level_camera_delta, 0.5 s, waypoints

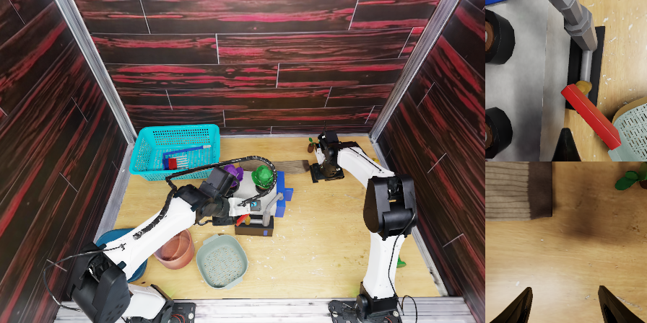R 308 820 577, 6 96 27, 99 -9 10, 65. L -34 731 389, 37 86 34, 2 36 -93, 0. Camera 882, -1 78 63, 100 1 0

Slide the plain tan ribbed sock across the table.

R358502584529513509501 L505506503502501497500
